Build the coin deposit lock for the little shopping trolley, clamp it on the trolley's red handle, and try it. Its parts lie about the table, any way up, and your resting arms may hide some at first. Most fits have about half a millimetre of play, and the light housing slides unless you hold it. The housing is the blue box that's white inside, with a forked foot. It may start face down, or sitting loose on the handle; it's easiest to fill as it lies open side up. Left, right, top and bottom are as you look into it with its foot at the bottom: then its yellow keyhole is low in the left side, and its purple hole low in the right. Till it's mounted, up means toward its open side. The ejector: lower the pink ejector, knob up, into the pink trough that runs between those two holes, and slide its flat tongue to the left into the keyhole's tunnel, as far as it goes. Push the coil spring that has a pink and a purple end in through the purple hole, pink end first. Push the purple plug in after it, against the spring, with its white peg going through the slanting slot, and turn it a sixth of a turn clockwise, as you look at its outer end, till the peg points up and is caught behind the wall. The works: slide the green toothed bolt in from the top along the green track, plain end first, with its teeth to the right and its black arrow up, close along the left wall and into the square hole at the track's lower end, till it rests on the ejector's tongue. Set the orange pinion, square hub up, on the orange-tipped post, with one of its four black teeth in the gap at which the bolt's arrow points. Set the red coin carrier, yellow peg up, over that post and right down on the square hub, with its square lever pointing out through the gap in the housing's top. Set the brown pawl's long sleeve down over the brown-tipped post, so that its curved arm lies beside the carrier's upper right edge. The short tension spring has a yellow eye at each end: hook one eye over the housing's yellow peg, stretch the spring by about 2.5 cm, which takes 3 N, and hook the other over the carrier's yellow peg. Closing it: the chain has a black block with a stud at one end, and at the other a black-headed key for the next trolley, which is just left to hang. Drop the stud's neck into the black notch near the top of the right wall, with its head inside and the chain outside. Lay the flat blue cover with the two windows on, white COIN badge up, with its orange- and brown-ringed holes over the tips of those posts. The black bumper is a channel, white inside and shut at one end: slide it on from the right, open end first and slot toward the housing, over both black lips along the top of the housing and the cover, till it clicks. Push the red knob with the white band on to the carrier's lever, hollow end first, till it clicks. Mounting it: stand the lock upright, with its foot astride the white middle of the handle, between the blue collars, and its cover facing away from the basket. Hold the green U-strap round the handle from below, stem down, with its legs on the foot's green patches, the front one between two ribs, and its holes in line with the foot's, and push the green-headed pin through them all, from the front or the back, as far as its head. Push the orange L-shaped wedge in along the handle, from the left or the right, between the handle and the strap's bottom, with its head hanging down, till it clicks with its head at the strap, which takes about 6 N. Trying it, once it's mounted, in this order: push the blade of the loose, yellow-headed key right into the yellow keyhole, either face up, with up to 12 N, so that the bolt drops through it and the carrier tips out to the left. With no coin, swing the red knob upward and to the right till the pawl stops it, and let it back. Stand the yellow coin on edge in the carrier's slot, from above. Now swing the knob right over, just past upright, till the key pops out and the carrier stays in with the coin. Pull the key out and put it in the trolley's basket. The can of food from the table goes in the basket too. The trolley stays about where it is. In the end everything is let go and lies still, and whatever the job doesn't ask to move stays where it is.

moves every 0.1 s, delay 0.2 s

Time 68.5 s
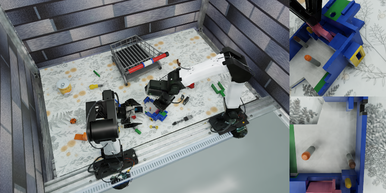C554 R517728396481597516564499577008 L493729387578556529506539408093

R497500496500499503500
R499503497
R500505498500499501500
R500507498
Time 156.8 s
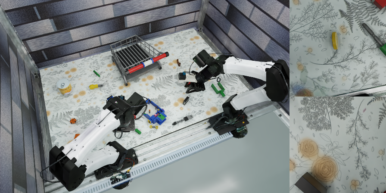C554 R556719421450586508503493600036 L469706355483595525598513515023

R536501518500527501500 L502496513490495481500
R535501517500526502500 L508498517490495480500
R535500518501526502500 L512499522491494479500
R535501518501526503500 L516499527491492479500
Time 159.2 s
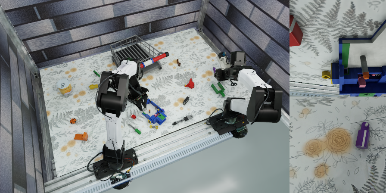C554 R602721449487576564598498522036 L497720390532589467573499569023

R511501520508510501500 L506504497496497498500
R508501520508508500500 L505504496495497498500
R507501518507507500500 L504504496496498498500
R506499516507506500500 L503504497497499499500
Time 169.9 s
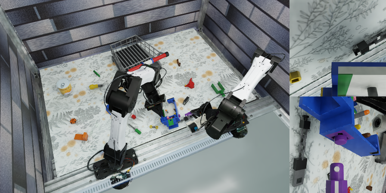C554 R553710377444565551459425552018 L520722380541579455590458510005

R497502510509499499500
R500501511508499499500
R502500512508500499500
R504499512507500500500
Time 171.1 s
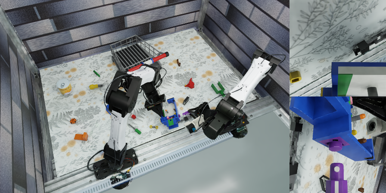C554 R551710379443561554459421545018 L520722380541579455590458510005

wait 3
R497502497500502499500
R494504496
R492505495499503499500
R491502494497503501500
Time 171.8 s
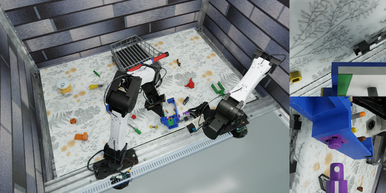C554 R551711380444561556457421543018 L520722380541579455591459510005

R489500493497503502500
R487501492497502502500
R487501493497502501500
R489500493497502501500
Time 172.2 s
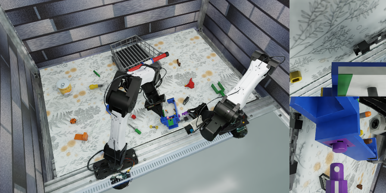C554 R550713380446561558457421543018 L520722380541579455591459510005

R491498493497501502500
R493498493497500502500
R494499494497500501500
R495498494497500501500
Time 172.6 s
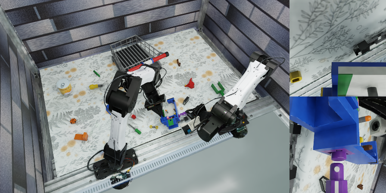C554 R549713380447561559458421544018 L520722380541579455591459510005

R495498494497500501500
R496499495
R497500496
R499502498
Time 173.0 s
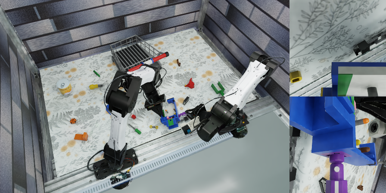C554 R548712379446561558458421545018 L520722380541579455591459510005

R500501498
hold
hold
hold
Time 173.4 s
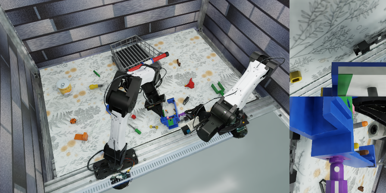C554 R547713379446561558459421545018 L520722380541579455591459510005

hold
hold
hold
R499499501501500501500
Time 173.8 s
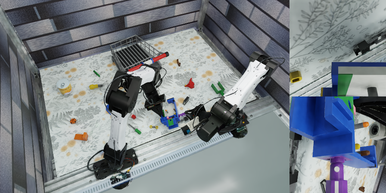C554 R547713379446562557458422546018 L520722380541579455591459510005

R499498501
R496499501
R494500500
R492500501502500502500
R491499500502500503500
R491499500502500502500
R491500501
R491500500
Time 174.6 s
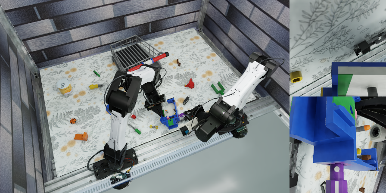C554 R546714378447562558458421546018 L520722380540580455591459509005

R492501500
R493501500501500501500
R493502501
R494501500 L502499499
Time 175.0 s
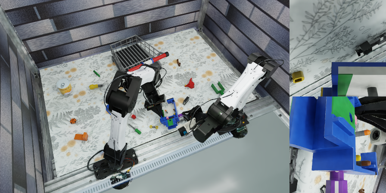C554 R544715378447562558458421545018 L519723380540580455591460509005

R495501500 L503498499
R496500499 L504498499
R496500499 L504498499
R496500500 L504498499
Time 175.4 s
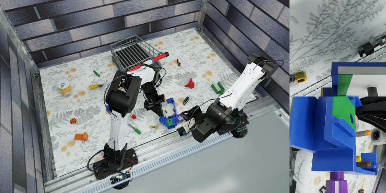C554 R544715378447562559458421545018 L519723380539580455591460509005

R496500500 L503498499
R496500500 L503498500
R497500500 L503498500
L502499500
hold
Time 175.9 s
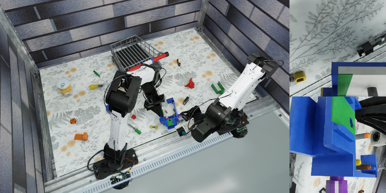C554 R543715378447562558458421545018 L519722380540580455591460510005

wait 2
R500500500493504499500
R500500500486507499500
R500501499479509499500
R501501497474510499500 L503500498
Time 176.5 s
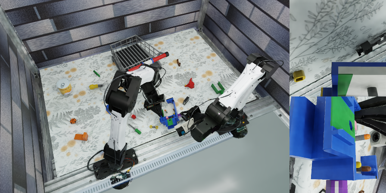C554 R542715379448563558459422548018 L519722381541580455591459511005

R501501495472510498500 L503499497
R500500494472510498500 L502499496
R500500494473510498500 L502499496
R500500494473510498500 L502499496
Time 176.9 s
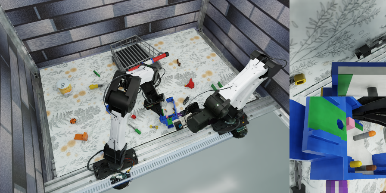C554 R542715380455576547464436568018 L519723381541580456591459510005

R500500493473510498500 L502499496
R500500493473510498500 L502499496
R500499493474510498500 L502498495
R500499493474510498500 L502498495
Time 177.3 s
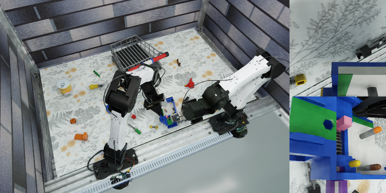C554 R542716380461586532471455585018 L519723381541580457591459510005

R501499492475510498500 L502498495
R501499492475509498500 L503498495
R501498492475509498500 L503498495
R501498492475509497500 L503498495
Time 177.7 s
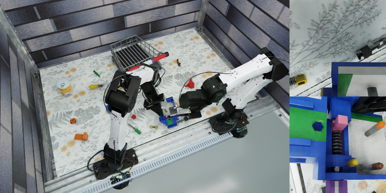C554 R542716380465592516480476595018 L519723381541580457591459510005

R501498492475509497500 L502498495
R501498492475508498500 L502498495
R500498492482506499500 L502498496
R500498493489503499500 L502498496
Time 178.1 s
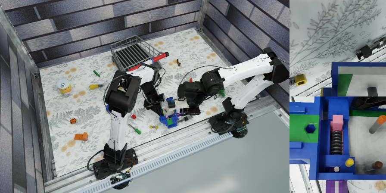C554 R543716379468595498489499599018 L519723381541580457591459510005

R500498494494502500500 L501498497
R499498496496502500500 L501499499
R499498498497502500500
R499499498497502500500
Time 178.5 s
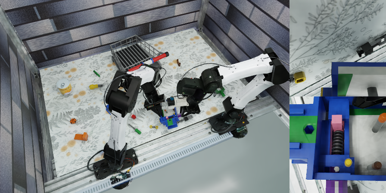C554 R543716378469595491490506599018 L519723380540580455591460510005

R499499498497502500500
R499499498497502500500
R500499498497502500514
R499499498497502500509
R499498498497502500500 L499501502
R501499497 L492506504503501505494
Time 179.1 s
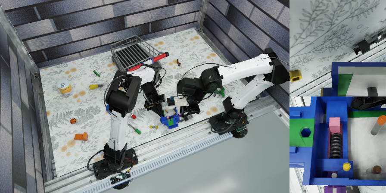C554 R542715378468594491491507599030 L522721379545576453589455512005

R501499498 L492506504503501504494
R501499498 L492506505503501504494
R501499498 L492506504503501504494
L492505504503501504494
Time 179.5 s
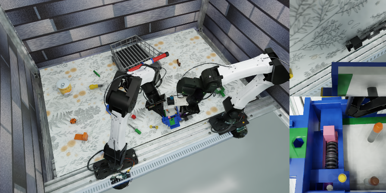C554 R542715378468594490493508599028 L522721379545576453589455512005

L493505504503501504494
L493505503503501504494
L494505503502500504494
L496504502501500503494
L498502502
L499501501
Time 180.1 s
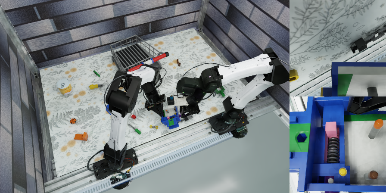C554 R542715378468594490493508599028 L520722379542579454590458509005

hold
hold
hold
R502494500
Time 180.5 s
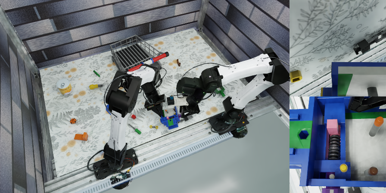C554 R542715378468594490493508599028 L520722380541579455590458509005

R504489501
R508479502
R512471503
R511477503
R510489501
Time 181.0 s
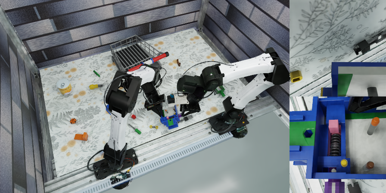C554 R543710378467594490493508599028 L520722380541579455590458509005

R509501500500499497500 L488501508498493504494
R507504500500499497500 L475502516496486507494
R505503500 L477502515497488507494
R504502500 L477503511495486510494
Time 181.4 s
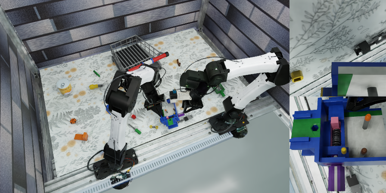C554 R544706379467594490494508599028 L518722382543579457590459515005

R503502499 L479504506493485512494
R502502499 L479504504491481513494
R502502499 L477505506490479514494
R502502500 L479505504490477514494
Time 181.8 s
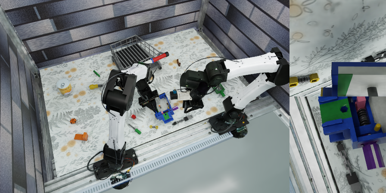C554 R545707379468594490494508599028 L512723387543581461589467531005

R502502500 L482505502490477514494
R501502500 L485505500491477514494
L487505499491477514495
L490505496492476514494
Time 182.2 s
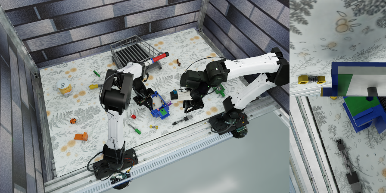C554 R545707379468594490493508599028 L507723390543583465582481554005

L492503495493475513494
L497507493495479511494
L500509494497484509494
L502511495498489507495
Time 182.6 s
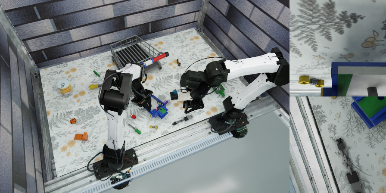C554 R545707379468594490493508599028 L505725389541585467569495572005

L502509496500493505495
L502508496501497504494
L500508496501499503494
L499509496
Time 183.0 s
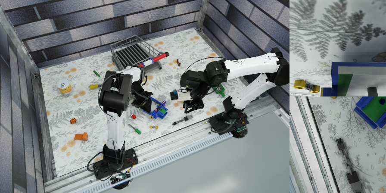C554 R545707379468594490493508599028 L505728389541586469561500579005

L499510496
L499512495
L499511495
L498509494
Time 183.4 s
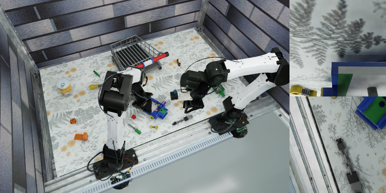C554 R545707379468594490493508599028 L506730390541586470560499580005

L498508494500502502494
L498507493499502502494
L498506493499502503494
L498506493499502503494
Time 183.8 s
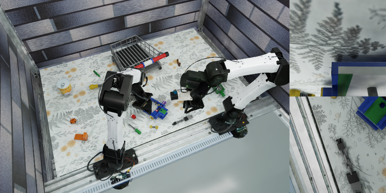C554 R545707379468594490493508599028 L506731390542586471560498580005

L498505494
L499504496
L499502498
hold
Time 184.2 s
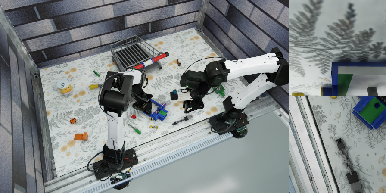C554 R545707379468594490493508599028 L505732388539587470561500579005

hold
L500501500500500500518
L500501499500500500518
L500501499500500500515
hold
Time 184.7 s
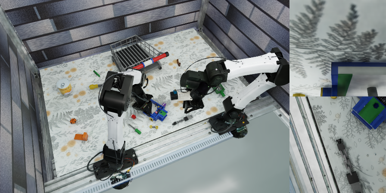C554 R545707379468594490493508599028 L505732388539587470561500579022

hold
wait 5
R500499505498506499500 L492487505
R499498511496512497500 L485475509
R499498512495513497500 L483469511
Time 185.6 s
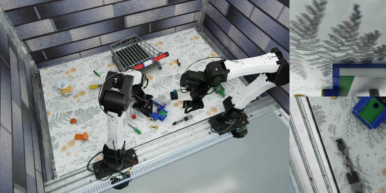C554 R545707379468594490494508599028 L505732388539587469561500579023

R499496511494514496500 L472471513504501501500
R499492510493514497500 L464477510505502503500
R498490511493516497500 L456479509507503504500
R499491507494512498500 L466482508506503504500
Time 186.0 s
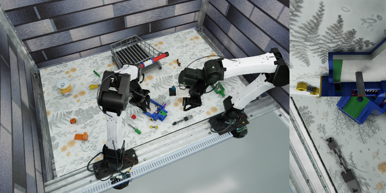C554 R545708384471595490508513599028 L499726392540587472560498580023

R500492506494512498500 L468484513508504504500
R500493507494513498500 L467486517510505505500
R499492511493515497500 L461485523512505506500
R499492508495512498500 L467488520510504505500
